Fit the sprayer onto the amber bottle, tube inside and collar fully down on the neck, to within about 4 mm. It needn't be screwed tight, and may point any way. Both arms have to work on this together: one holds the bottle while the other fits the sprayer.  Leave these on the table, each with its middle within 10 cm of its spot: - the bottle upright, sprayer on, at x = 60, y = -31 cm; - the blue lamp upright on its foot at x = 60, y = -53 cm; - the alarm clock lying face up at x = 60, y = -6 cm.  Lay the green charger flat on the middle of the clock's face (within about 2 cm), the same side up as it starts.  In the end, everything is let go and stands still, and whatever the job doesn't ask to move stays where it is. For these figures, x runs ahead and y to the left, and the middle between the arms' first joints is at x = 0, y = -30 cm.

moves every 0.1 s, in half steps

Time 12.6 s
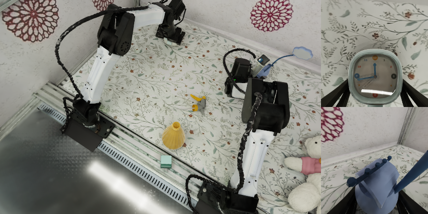C564 R618669379585526546548498413067 L516673434518590540591500458091

R490500515
R490500515
R494500513
R494500510
R496500505
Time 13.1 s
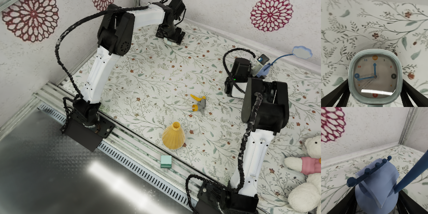C564 R618669380584526547549498413067 L516673434518590540591500458091

R497500502
R497500502
R497500502
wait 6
R498500501500500500528 L500500500500500500514
R497500502500500500528
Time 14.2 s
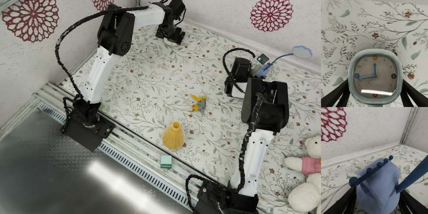C564 R617669381583527549551498414083 L516673434518590539591500458092

R499500498499500498519
R504498495
R510496494
R510496494
R510496494
R506496494
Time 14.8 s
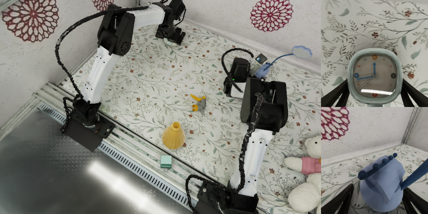C564 R616669381582527550552498415092 L516673434518590539591500458093

R504496495 L498486501
R504496495 L496472498
R499482494 L491446485
R493472492 L485422471
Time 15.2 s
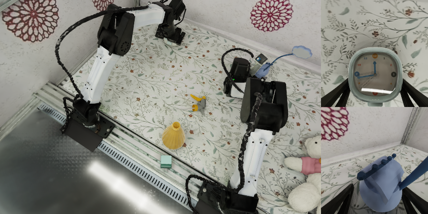C564 R617669381583526549551497414092 L515673433517591538591500458093

R469456479 L483404433499514494500
R448440464 L482392399497528490500
R417426451498496501492 L488408363491552482500
R399416451498492501492 L501428346492570475500
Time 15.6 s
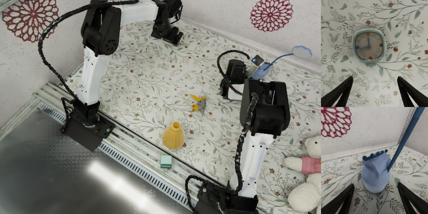C564 R609665375583528549553493415088 L511661417525592531584495447093

R409438457480474502462 L508452334492582467500
R427468460460460503467 L515458333495588464500
R442496465444446503475 L522454333499590456500
R445510470434436502491 L523448335504590449500
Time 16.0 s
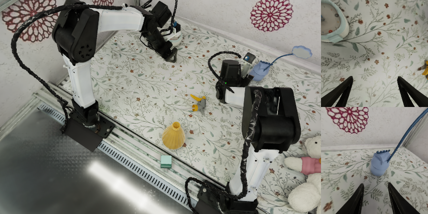C564 R596660369573537558567480429047 L510658390545589509557479420093

R439516471432426503495 L521448332506590443500
R438518470432420503500 L517448329508590439500
R435518464435416504500 L516448328509590437500
R430518460437414503500 L512448325509590434500
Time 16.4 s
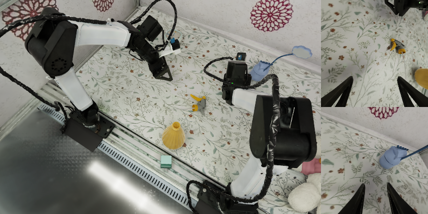C564 R589662366551557565586463465045 L510655363564575485514469406093

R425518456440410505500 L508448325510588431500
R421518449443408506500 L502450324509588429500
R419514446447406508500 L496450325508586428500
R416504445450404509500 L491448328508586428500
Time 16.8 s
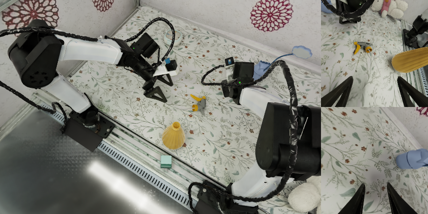C564 R580666359524575561591461513045 L509651336570556457466473410093

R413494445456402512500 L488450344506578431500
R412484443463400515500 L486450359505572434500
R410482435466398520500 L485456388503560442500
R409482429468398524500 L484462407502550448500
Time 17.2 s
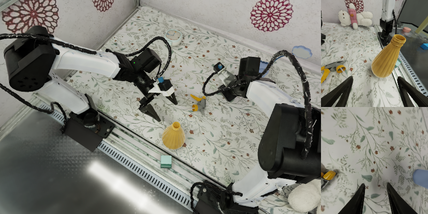C564 R571665354495587550575471559045 L508648316564540434433486427093

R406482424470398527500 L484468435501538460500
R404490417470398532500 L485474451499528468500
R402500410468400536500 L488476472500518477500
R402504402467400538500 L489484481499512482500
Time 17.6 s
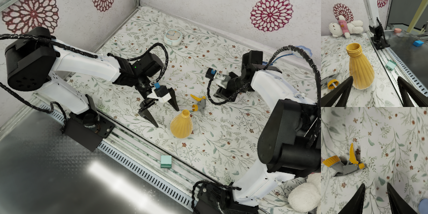C564 R560664348468590531541483590045 L508645310560533427424494435093

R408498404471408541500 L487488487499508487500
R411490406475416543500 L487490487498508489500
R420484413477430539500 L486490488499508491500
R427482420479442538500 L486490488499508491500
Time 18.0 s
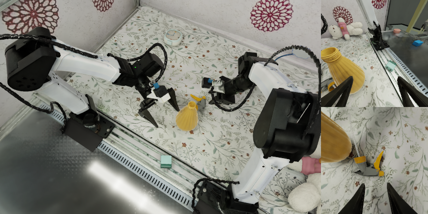C564 R553665341451587508505494600045 L508645309559532426423497437093

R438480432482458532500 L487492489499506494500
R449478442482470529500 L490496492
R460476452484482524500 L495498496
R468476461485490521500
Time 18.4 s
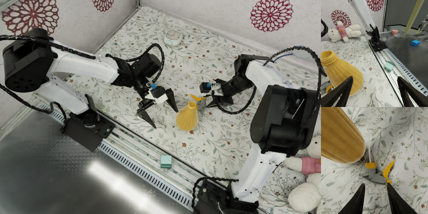C564 R549665337445584498489495599045 L507644308558530424421499438093

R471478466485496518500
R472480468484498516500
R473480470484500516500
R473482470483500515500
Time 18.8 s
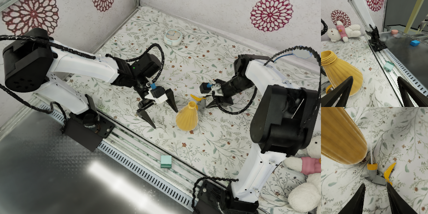C564 R548664336443582496488496599045 L507644308558530424421498439093

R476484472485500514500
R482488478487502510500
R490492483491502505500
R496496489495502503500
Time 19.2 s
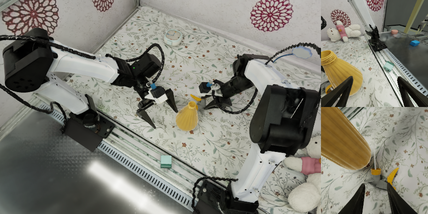C564 R545663333439579493488500599045 L506644308558530424421498439093

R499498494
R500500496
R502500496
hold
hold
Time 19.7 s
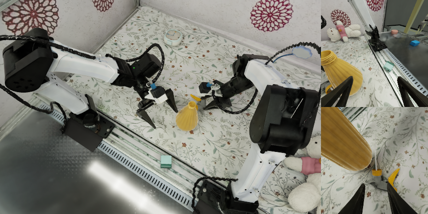C564 R545663332439579492488501599045 L506644308558530424421498439093

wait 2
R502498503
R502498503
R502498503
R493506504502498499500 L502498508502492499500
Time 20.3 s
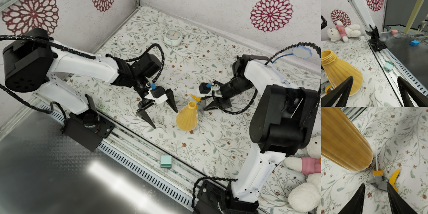C564 R545663332439578491488502599045 L506644308558530424421498439093

R482516506502496499500 L502498515503484501500
R469534507502494499500 L506496534505462501500
R459548506502494499500 L509500550505444504500
R461554505 L529504560502430503500
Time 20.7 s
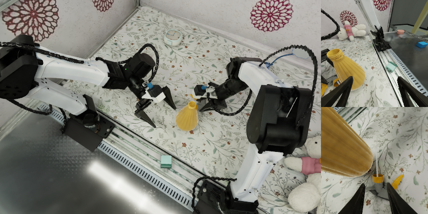C564 R540666332439579490485501599045 L506642310568531434431500428093

R469556507 L551504570503422501500
R477550509 L561506564499426498500
R483544510 L562502556497434495500
R487532510 L551496546496448493500
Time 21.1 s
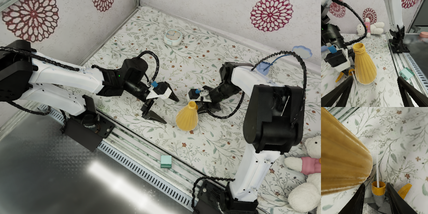C564 R537671331440579490485501599045 L513643316584533458455500411093

R491524508 L539498542494458494500
R494520506 L524500532497470495500
R495520503 L513502522498480497500
R494518501 L508506516499486498500
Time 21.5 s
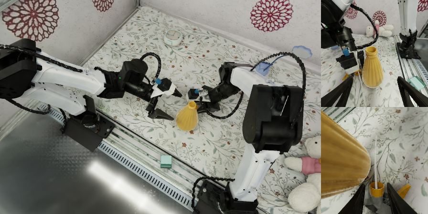C564 R537672332440579491485500599045 L516642320590530468466499406093

R494518501 L504508511500490500500
R496516500 L503510510500492500500
R496508500 L502510508
L501510506
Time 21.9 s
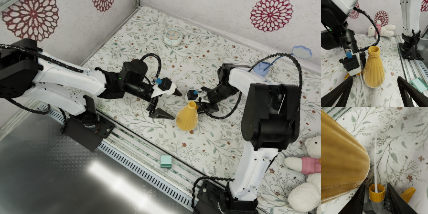C564 R536674332440579490485501599045 L517643321590531470469499405093

L499506503
L501500502
hold
hold
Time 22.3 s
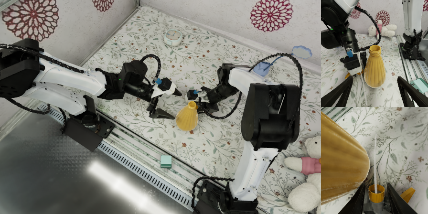C564 R536674332439579490485501599045 L517643321591530471470499405093

hold
hold
R500500500499498498475
R500500500499498498475
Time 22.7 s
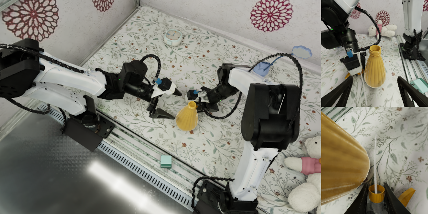C564 R536674332439579490485501599032 L517643321591530471470499405093

R502500499500500500487
R503500501500500500491
R503500501500500500491
R503500501500500500491
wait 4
R506490510
R511480519
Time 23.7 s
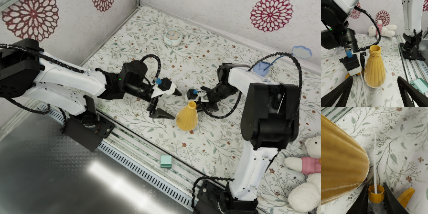C564 R536673333439579490485501599030 L517643321591530471470499405093

R524454537497504499490
R536434548493508500490
R541426534477534500490
R537430508458556500490
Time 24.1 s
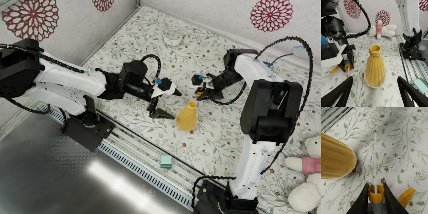C564 R541664343439579494493502600030 L517643321591530471470499405093

R525438476438576505490
R514432473431586506490
R509418476432592508490 L505500497499502494500
R507404477433596509490 L513502495496502486500
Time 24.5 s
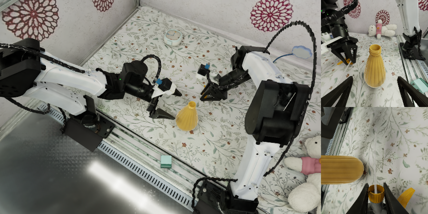C564 R544659339436576492530536588030 L517644321591530471470498405093

R505392476435596513490 L521502492493502476500
R501394471432598515490 L526498489492500467500
R496402465427596518490 L536486486493500460500
R492406463425594519490 L545470485494500455500
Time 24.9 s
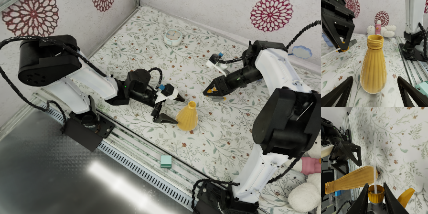C564 R544646336430571498561561550030 L521652319592524468468495405093

R489406462424592522490 L553462487497496460500
R491404461426592523490 L557458490500496465500
R491404461424590524490 L551452495501494471500
R489404462424590524490 L540462501501492478500
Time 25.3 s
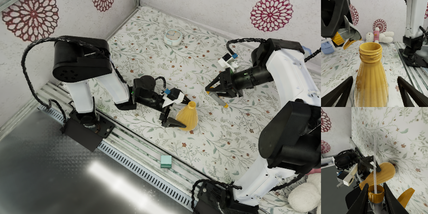C564 R543633331424565505565576495030 L529650316593513466466497406093

R487408463422588526490 L521474504501492486500
R486410462421588528490 L511484507499494491500
R488412461420586529490 L507486508500494493500
R490414459420586529490 L507486508500494493500
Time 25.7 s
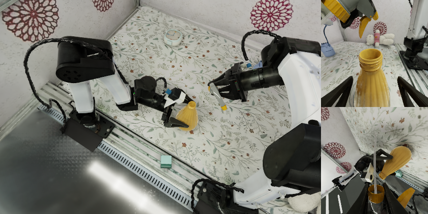C564 R541621326421560513543569442030 L530649315594511467467498406093

R490416459419584532490 L505488509499494494500
R490418459419584532490 L506488506500496496500
R491420461420580534490 L505490504
R491422461423578534490 L504492502
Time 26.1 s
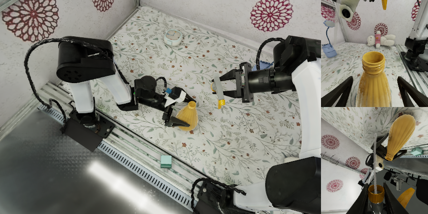C564 R540610320420556521506542409030 L531648316594509469469499405093

R493430465431572532490 L501496502501498497460
R495436468439564530490 L500496500499500498460
R496446474450554525490 L499498498500500500475
R498454480458546523490 L499502498500500500491
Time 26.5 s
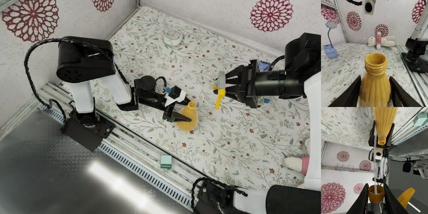C564 R539602316420553527474511404030 L531647317595508469469499405058

R499464487471534517490 L499502498500500500492
R501468490484526512490 L497502499500500500492
R502474492494516506490
R501478495502510503490
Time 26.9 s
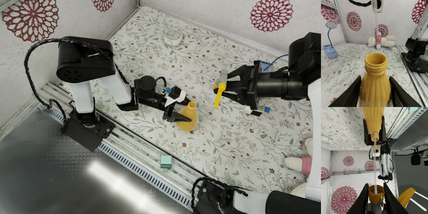C564 R538600314420552529463496407030 L531647316595508469469499405058

R502480496507506500490
R503480498509504499490 L497504499
R503482498511504498490 L497504499
R503482498511504498490 L497504499
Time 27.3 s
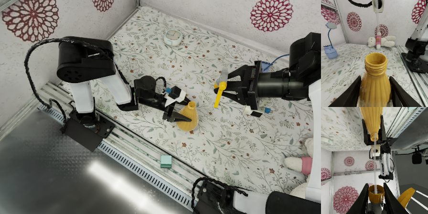C564 R538599314420552530462494408030 L531647316595508469469499405058

R501482497511502498490 L497504499
R500488500508502498490
R502496503
R503500505
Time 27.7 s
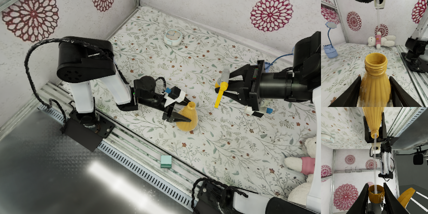C564 R538597313421551533461498408030 L531648316595508469469499405058

R502502503
hold
hold
hold
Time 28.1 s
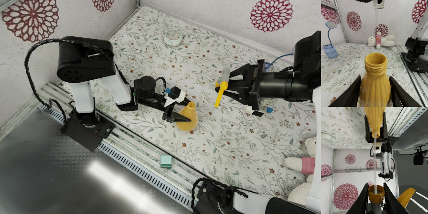C564 R539597314421551533460499408030 L531648316595508469469499405058

hold
R493506504500496500490
R484508508500492500490
R468514512498486501490
R456520519499480503490
R451524523499478503490
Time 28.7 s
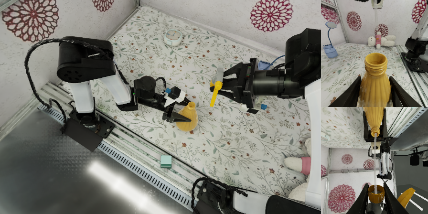C564 R534598315419551528466499406030 L531648316595508469469499405058

R453522523499480503490
R464516517499484503490
R470512513499488503490
R482506509499494503490
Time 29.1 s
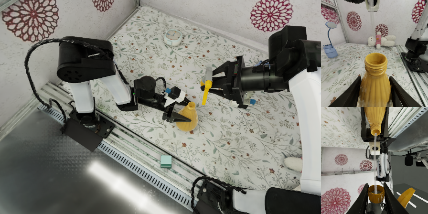C564 R530601318417551522473499404030 L531648316595508469469499405058

R487502505
R490502503
R492502502
R491502501
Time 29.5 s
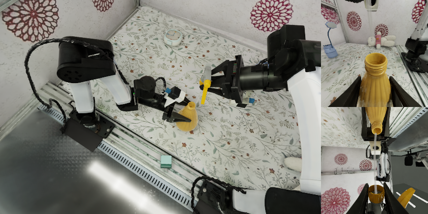C564 R529601318417551522474499404030 L531648316595508469469499405058

R493504500
R496504500
hold
hold
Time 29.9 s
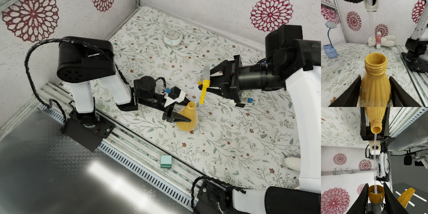C564 R528601318416550521474498403030 L531648316595508469469499405058

hold
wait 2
R497510499
R497520499
R497534499
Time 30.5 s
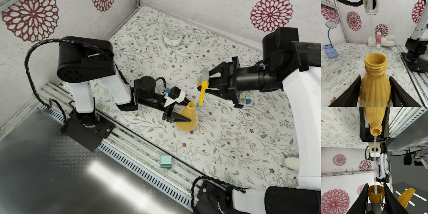C564 R528604318416550520475497403030 L531648316595508469469499405058

R496538498503500501490
R498550497507498503490
R498558497510498506490
R498564501511496507490
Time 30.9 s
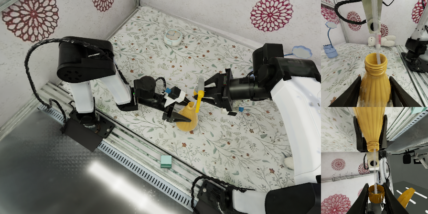C564 R527615317415549517476492403030 L531648316595508469469499405058

R500566504513496506490
R502558508517496506490
R503558510517496506490
R504542511516498504490
